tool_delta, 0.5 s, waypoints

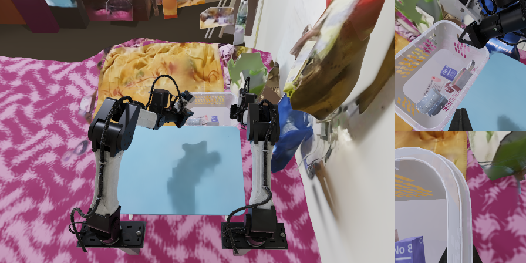R 205 968 772, -12 67 73, 99 15 2, 15. L -21 825 637, 73 51 45, 54 -4 -84, 0. Camera 952, 1 83 55, 100 -1 0

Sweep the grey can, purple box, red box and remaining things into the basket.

R500500500500500500485 L485483426509493495500
